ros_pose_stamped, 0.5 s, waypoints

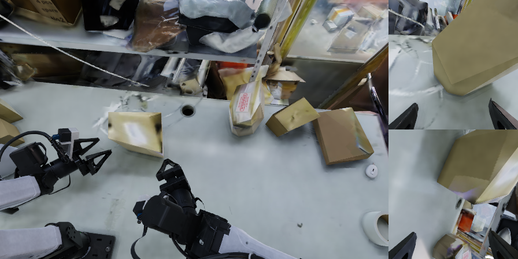R 214 53 128, 73 36 -58, 47 35 81, 88. L 289 312 67, 71 -64 -29, -54 -76 36, 86. Camera 99 -20 700, 41 5 -91, 11 -99 0
right_pose: {position: {x: 0.2143, y: 0.0534, z: 0.1277}, orientation: {x: 0.430, y: 0.778, z: 0.375, w: 0.264}}
right_gripper: {position: 0.0881}
left_pose: {position: {x: 0.2890, y: 0.3124, z: 0.0674}, orientation: {x: 0.790, y: -0.138, z: 0.506, w: 0.317}}
left_gripper: {position: 0.0865}

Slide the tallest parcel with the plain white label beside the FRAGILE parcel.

right_pose: {position: {x: 0.2202, y: -0.0155, z: 0.1569}, orientation: {x: 0.572, y: 0.685, z: 0.384, w: 0.238}}
right_gripper: {position: 0.0869}
left_pose: {position: {x: 0.2765, y: 0.3071, z: 0.0648}, orientation: {x: 0.777, y: -0.144, z: 0.513, w: 0.334}}
